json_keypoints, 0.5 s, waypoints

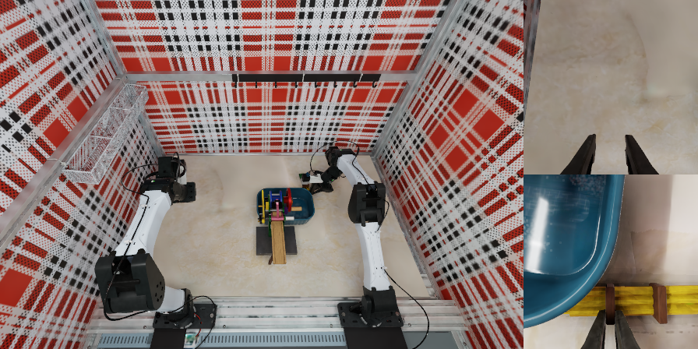R 493 -186 28, -8 49 -87, 99 16 0, 8. L 365 328 195, 53 4 -85, 7 -100 0, 27. Camera -125 52 895, 64 0 -77, -1 -100 0
{"right": {"points": [502.2, -245.2, 131.5, 479.0, -188.2, 27.5, 506.2, -183.8, 27.5]}, "left": {"points": [301.0, 323.1, 297.0, 366.4, 304.6, 195.3, 363.0, 351.7, 195.5]}}

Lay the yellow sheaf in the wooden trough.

{"right": {"points": [500.8, -263.9, 197.2, 481.8, -206.9, 92.8, 502.7, -203.6, 93.0]}, "left": {"points": [301.7, 322.1, 297.3, 367.0, 304.4, 195.4, 363.5, 351.8, 196.0]}}
